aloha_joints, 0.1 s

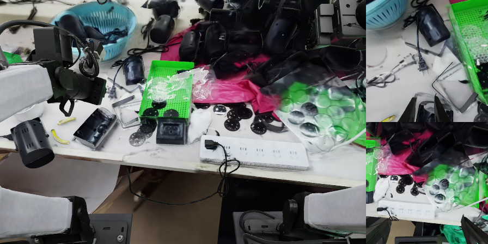R joints -14 77 98 -84 -5 -11, 275 -281 301, 46 -2 -89, -2 -100 1, 92. L joints 5 77 44 -18 10 20, 353 232 105, 64 -12 -76, -28 -96 -9, 22. Camera -91 9 565, 59 -1 -81, -1 -100 0
[0.085, 1.346, 0.769, -0.311, 0.179, 0.344, 0.24, -0.236, 1.352, 1.717, -1.469, -0.082, -0.191, 1.00]

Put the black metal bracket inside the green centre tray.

[0.101, 1.421, 0.868, -0.389, 0.309, 0.601, 0.25, -0.236, 1.352, 1.717, -1.469, -0.082, -0.191, 1.00]
